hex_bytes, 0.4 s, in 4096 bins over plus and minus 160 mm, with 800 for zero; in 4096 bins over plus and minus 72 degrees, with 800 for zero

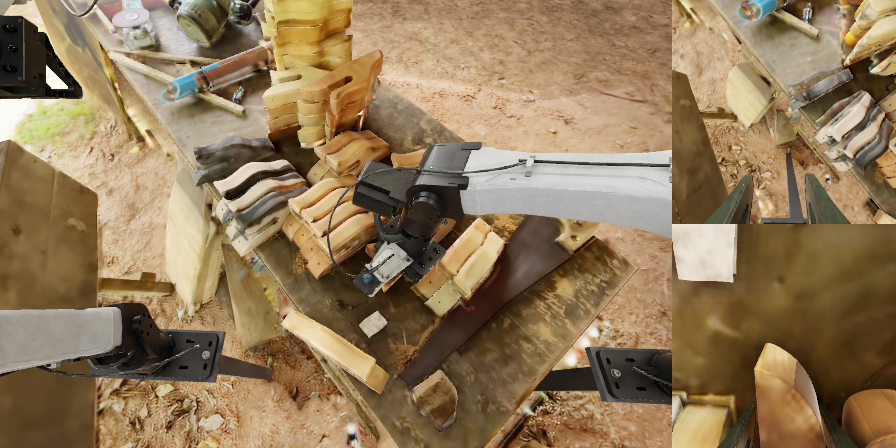R 106 541 200, -6 99 -12, -67 5 74, 43. L -352 249 329, 0 88 48, 100 1 -1, 38. Camera 556, -2 88 48, 100 2 0

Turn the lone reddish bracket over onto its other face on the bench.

8887FB6B87FF800801887800800800800800800982
